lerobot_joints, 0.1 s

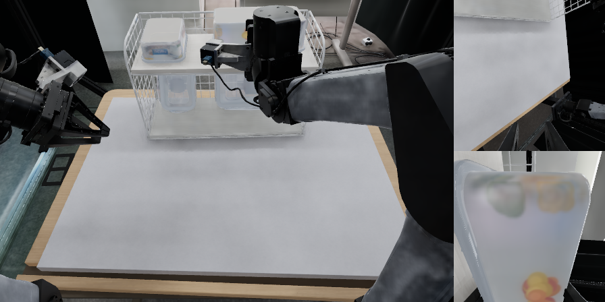R joints 23 100 62 29 19 -88, 507 -81 249, 99 5 -14, 14 1 99, 62. L joints 18 85 75 -83 47 25, 267 189 212, 19 -71 -68, -18 -71 68, 30. Camera -67 -29 556, 66 2 -75, 2 -100 -1
{"right_j1.pos": 22.8, "right_j2.pos": 99.6, "right_j3.pos": 61.9, "right_j4.pos": 29.2, "right_j5.pos": 19.5, "right_j6.pos": -87.5, "right_grip.pos": 65, "left_j1.pos": 18.2, "left_j2.pos": 85.5, "left_j3.pos": 74.8, "left_j4.pos": -82.6, "left_j5.pos": 46.9, "left_j6.pos": 25.4, "left_grip.pos": 32}

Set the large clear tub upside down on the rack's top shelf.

{"right_j1.pos": 22.3, "right_j2.pos": 100.4, "right_j3.pos": 70.4, "right_j4.pos": 7.1, "right_j5.pos": 17.7, "right_j6.pos": -84.3, "right_grip.pos": 81, "left_j1.pos": 18.2, "left_j2.pos": 85.5, "left_j3.pos": 74.8, "left_j4.pos": -82.6, "left_j5.pos": 46.9, "left_j6.pos": 25.4, "left_grip.pos": 32}
